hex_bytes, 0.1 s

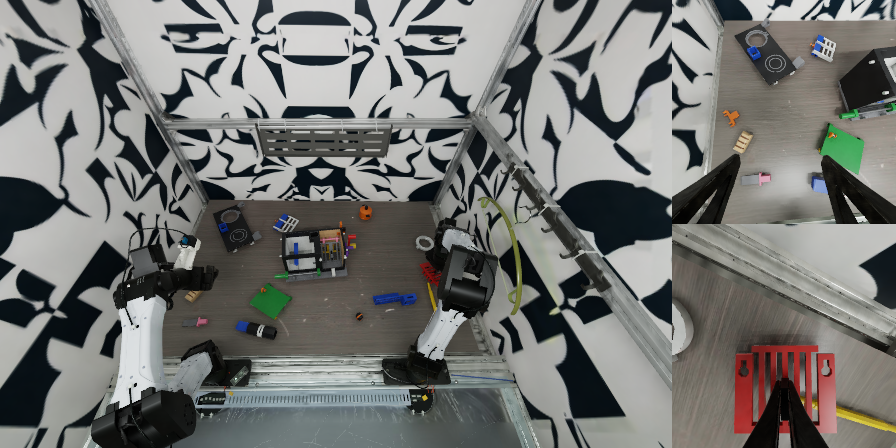R 408 840 466, 24 97 4, 42 -7 -90, 8. L -402 681 365, 5 78 62, 100 1 -9, 89. Camera 891, 1 77 63, 100 -1 0

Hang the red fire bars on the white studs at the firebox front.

73D7847877B481C86AFFF80080080080080080002B
